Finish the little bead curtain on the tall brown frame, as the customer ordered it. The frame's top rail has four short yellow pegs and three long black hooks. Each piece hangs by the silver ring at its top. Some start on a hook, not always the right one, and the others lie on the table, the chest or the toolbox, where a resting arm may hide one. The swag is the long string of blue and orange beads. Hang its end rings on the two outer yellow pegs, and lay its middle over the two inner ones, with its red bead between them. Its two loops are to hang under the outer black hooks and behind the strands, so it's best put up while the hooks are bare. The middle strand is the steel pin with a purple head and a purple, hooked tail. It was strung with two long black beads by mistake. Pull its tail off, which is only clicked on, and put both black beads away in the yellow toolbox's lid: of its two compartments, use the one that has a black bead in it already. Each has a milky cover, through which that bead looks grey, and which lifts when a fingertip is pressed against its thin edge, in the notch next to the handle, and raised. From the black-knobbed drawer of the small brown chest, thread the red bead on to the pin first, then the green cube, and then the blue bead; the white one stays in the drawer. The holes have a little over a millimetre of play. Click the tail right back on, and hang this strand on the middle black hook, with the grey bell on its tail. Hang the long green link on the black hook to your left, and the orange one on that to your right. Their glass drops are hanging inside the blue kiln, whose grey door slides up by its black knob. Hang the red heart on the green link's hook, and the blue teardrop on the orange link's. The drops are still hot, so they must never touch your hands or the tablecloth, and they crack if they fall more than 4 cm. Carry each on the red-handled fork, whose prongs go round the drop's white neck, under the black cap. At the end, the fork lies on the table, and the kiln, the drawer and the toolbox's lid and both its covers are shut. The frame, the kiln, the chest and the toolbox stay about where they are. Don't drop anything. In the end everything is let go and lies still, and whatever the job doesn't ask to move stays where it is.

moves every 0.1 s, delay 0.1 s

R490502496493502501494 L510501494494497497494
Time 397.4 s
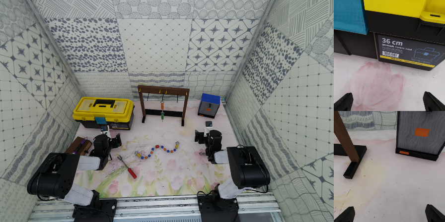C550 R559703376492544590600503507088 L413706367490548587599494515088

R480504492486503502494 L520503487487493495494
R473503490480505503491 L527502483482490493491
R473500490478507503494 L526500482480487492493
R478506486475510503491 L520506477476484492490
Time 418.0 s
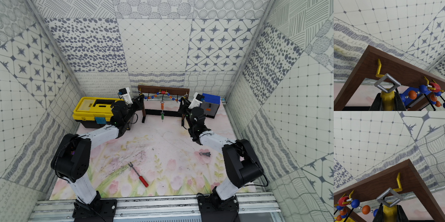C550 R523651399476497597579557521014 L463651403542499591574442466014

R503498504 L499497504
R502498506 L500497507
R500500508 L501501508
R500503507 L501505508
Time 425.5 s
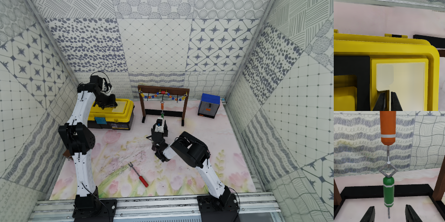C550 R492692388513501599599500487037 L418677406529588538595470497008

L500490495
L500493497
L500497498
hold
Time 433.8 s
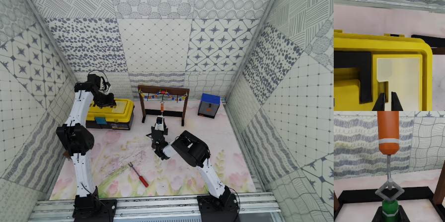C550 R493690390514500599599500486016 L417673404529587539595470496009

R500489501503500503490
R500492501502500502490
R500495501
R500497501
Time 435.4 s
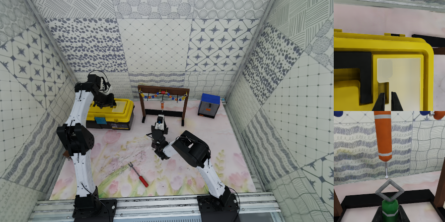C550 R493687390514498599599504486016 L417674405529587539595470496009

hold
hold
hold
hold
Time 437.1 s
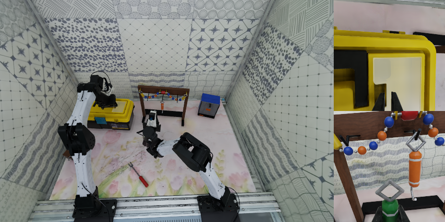C550 R481674387514497599599507486016 L419676404528589537596472496009

R475475499496501494490 L499504500501499503500
R475473502496501494490 L499503500502500503500
R482479502497502495490 L499503499501500503500
R491491511497502495490 L501503498
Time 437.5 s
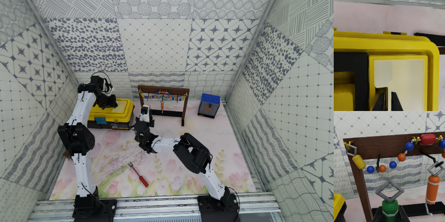C550 R473662388515497599599506486016 L418677405527588538596472495009

R499506519496502493490 L503504498
R500512517496501494490 L505503497
R500518513496501494490 L506504496
R499523508496500494490 L506502495
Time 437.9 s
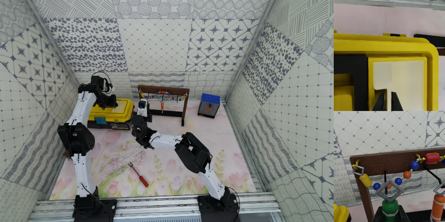C550 R472656391517497599598507484016 L419677405527588539596473495009

R495523504496499494490 L507500495
R495521503497499495490 L507499494
R495519503497499496490 L507497494
R496517503498499496490 L507495494
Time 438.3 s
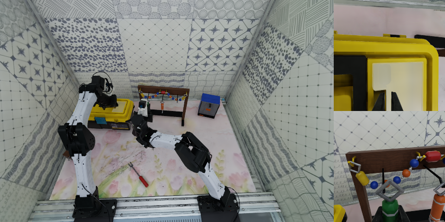C550 R472658392517498599598504483016 L419677406525588540597474496009

R497510502498499498490 L508493494
R499502501 L509493494
R500498500 L509495495
R501496500 L509497495
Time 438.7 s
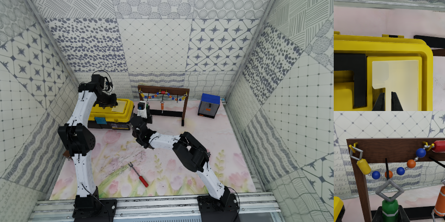C550 R471663393516500599599499484016 L419674405524588540597475496009

R501496500 L509497496
R501496500 L506498497
R501496500 L502499498
R501496500 L497500498
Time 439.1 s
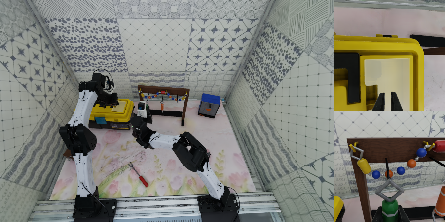C550 R471663393516500599599499484016 L421672404525588540597475495009

R501496500 L495501499
R501497500 L492501499
R501497500 L493502499
R501497500 L491502500
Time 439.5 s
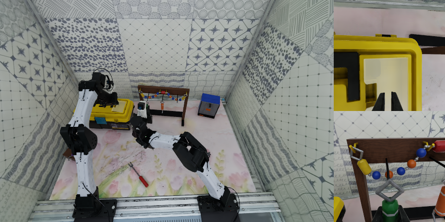C550 R471663393516500599599500484016 L422671404525588539597475495009

R501497500 L488502500
R501498500 L488502500
R501498500 L491502500
R500498499 L494502500
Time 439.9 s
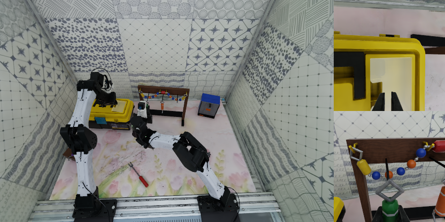C550 R471663393516500599599500484016 L419671404525589539597474496009

R500498499 L496503500
R500498499 L496503499
R500498499 L496503499
R500498500 L496503499
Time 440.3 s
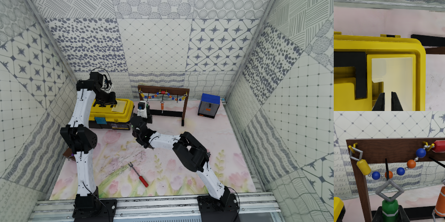C550 R471663393516500599599500484016 L419671404526589539597474495009

R500498500 L496503500
L497503500
L498503500
L500503500
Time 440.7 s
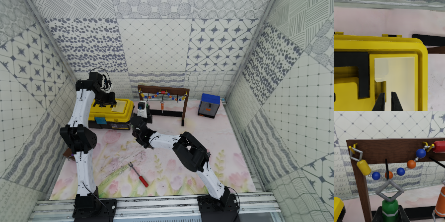C550 R471662393516500599599500484016 L418671404525589539597475495009

L500503500
L500502500
L500502500
L500502499
hold
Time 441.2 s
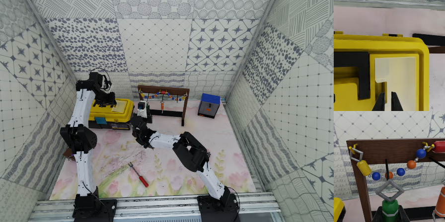C550 R471662393516500599599501484016 L418671404525589538597475495009

hold
L500496501
L500495501
L500495501
R501499502 L494493500501499494506
R501499505501501500490 L487492499501499487506
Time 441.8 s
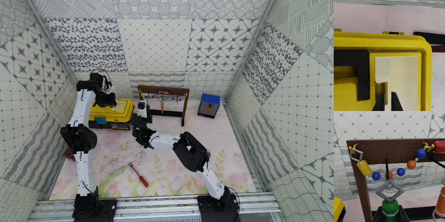C550 R471662393516500599599501484015 L418673404526589537597474495010

R501499507 L488492494500499485517
R501501509501502501490 L493493488500500485514
R501506509 L505491484501502488519
R500511509500501499490 L512482484504503490513
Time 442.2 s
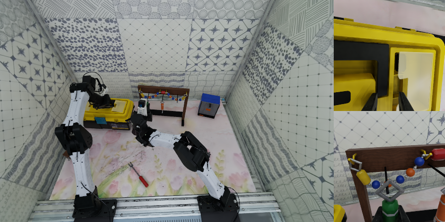C550 R471658394517498599598504483015 L412675402535587535593462500030

R499517510499501498490 L512487488504502493507
R498520510499502497490 L512492494505502496500
R498520510499501498490 L510492498505502497500
R499521509498501497490 L508492499503501498500
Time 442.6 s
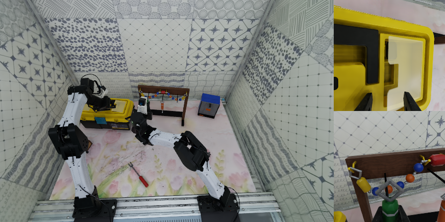C550 R471656395518497598598507482015 L415675398541584536590457498040

R500524510498501496490 L506492499
R501527512498501496490 L506492499
R501527511498501496490 L505492499
R501529512497501495490 L505492498
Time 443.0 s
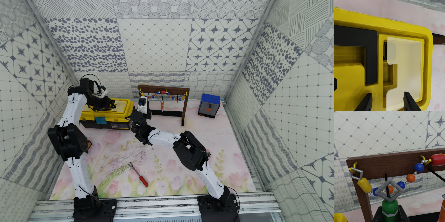C550 R471656396519497598598508482015 L415674398541583537590457498040

R502532513496501495490 L504492499
R502534513496501494490 L503493499
R502537513495501493490 L502493499
R502537512495501493490 L502493499
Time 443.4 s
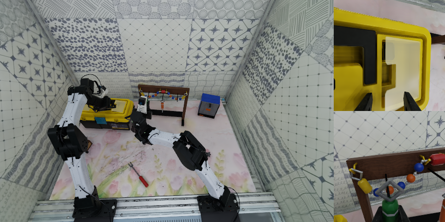C550 R471656396519496598598509481015 L415674398542583537590456497040

R502536512495501493490 L502494499
R503534512495501493490 L501497499
R503534511496501494490
R503534511496501494490
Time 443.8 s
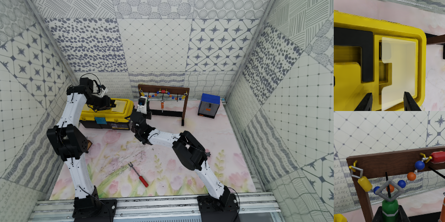C550 R471657397519496598598508481015 L415672398542582538590456497040

R503533511496501494490
R503530510496501494490
R502517506497501496490
R498499498
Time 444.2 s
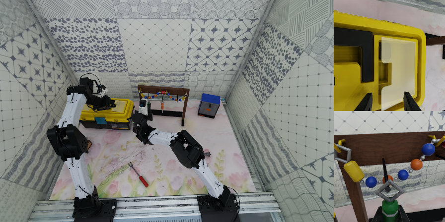C550 R472666400520499598598503480016 L416672398542582538590456497040

R498499496
R498499497
R499499497
R499499497
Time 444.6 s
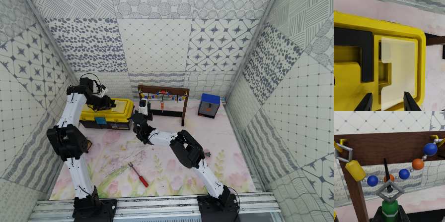C550 R471666400519499598598503481015 L416672398542582538590456497040

R499499497
R499499497
R500498498
R501498499
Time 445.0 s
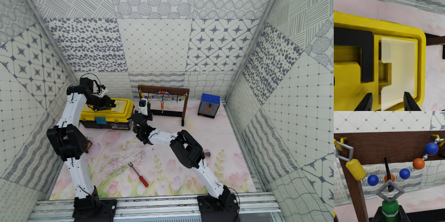C550 R471666400519499598598502481015 L416672398542582538590456497040

R502498499
R502498499
R501498499501500501514 L503503500
R501498499501500501512 L506504500
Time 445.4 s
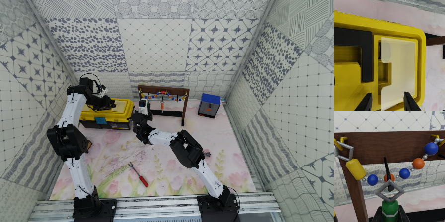C550 R471666400520499598598501480016 L416672398542582538590456497040

R497499485501500501517 L507504501501500499500
R491499472501498500507 L506501502
R497499465500496501508 L506498503
R505491464502494502505 L508498502
